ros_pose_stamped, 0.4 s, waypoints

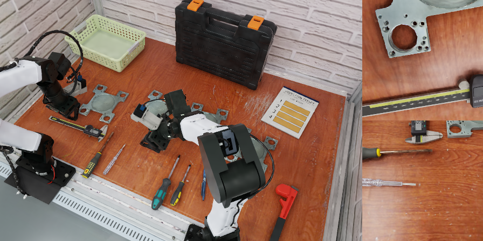R 201 26 86, -6 72 -69, 100 5 -3, 60. L 183 332 57, 8 -3 -100, -11 -99 2, 51. Camera -236 -295 882, 55 25 -80, 42 -91 0
right_pose: {position: {x: 0.2006, y: 0.0256, z: 0.0865}, orientation: {x: -0.637, y: -0.663, z: -0.260, w: 0.296}}
right_gripper: {position: 0.0596}
left_pose: {position: {x: 0.1829, y: 0.3319, z: 0.0571}, orientation: {x: 0.997, y: -0.056, z: 0.042, w: 0.015}}
left_gripper: {position: 0.0512}

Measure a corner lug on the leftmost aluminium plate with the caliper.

right_pose: {position: {x: 0.1918, y: 0.1391, z: 0.0751}, orientation: {x: -0.637, y: -0.661, z: -0.268, w: 0.293}}
right_gripper: {position: 0.0600}
left_pose: {position: {x: 0.1735, y: 0.3828, z: 0.0523}, orientation: {x: 0.911, y: 0.412, z: 0.009, w: 0.005}}
left_gripper: {position: 0.0516}
